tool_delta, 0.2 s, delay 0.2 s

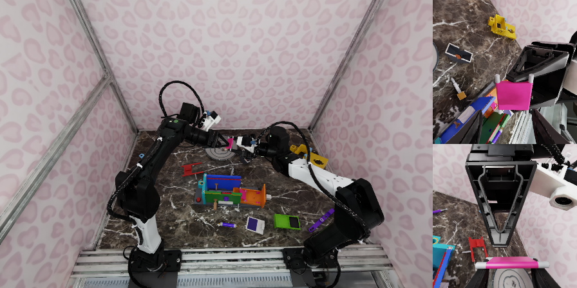R 63 585 508, -94 13 33, 22 -52 83, 42. L 22 580 503, 84 53 8, 48 -69 -54, 57. Camera 874, 0 75 66, 100 0 0

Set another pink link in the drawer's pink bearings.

R500500500500500500458 L508509470499505503501
